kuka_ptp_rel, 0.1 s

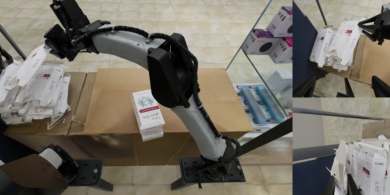R joints 53 135 126 -17 -19 77, 365 321 226, 26 87 -41, -6 -41 -91, 19. L joints 49 57 86 -83 22 27, 174 346 329, 64 17 -75, 26 -97 0, 94. Camera -85 -5 555, 58 -3 -82, -2 -100 2

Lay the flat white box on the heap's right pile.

R: PTP_REL {A1 0.00, A2 0.26, A3 -0.19, A4 0.34, A5 -0.28, A6 -0.05}
R: GRIP(16.9)
L: GRIP(94.0)
